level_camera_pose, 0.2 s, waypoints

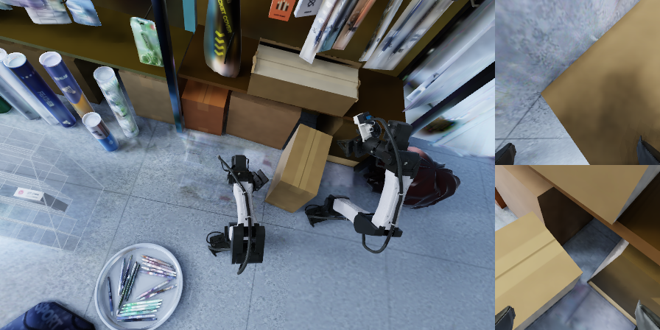R 499 790 483, -31 66 68, 87 -8 48, 91. L 206 1061 361, 61 78 18, 60 -59 54, 92. Camera 1186, 13 91 40, 99 -15 0
R625698371469566568587492548091 L552765340561578518560441554092

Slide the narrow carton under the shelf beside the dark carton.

R625698371469566568587492548092 L546763333542586530573449544092
